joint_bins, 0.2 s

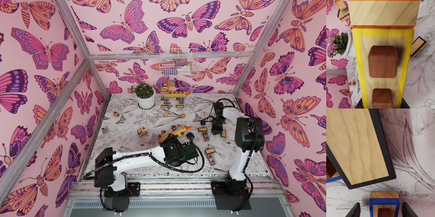R joints 0 114 79 -54 0 -76, 366 -305 19, -1 -1 -100, 97 -25 0, 49. L joints -76 92 76 -55 -57 -7, 221 18 214, 85 3 -53, -44 -51 -74, 31. Camera -121 59 908, 62 1 -79, -1 -100 -2

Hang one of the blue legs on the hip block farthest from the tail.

128 128 128 128 128 128 140 128 128 128 128 128 128 0
